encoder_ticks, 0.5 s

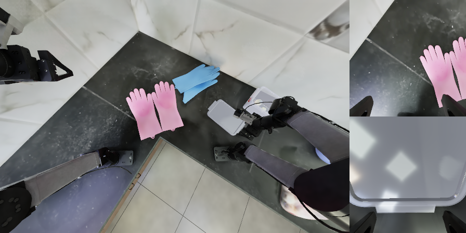R joints -37 71 31 -49 1 -82, 133 -405 22, 1 -1 -100, 71 -70 2, 91. L joints 13 76 99 -84 7 10, 272 357 318, 47 0 -88, 3 -100 2, 92. Camera 55 5 566, 28 -3 -96, -4 -100 2
1625,2853,2401,1493,2058,1113,91,2200,2913,3170,1088,2129,2159,92

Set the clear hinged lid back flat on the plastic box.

1633,2868,2392,1505,2061,1128,92,2200,2913,3170,1088,2129,2159,92
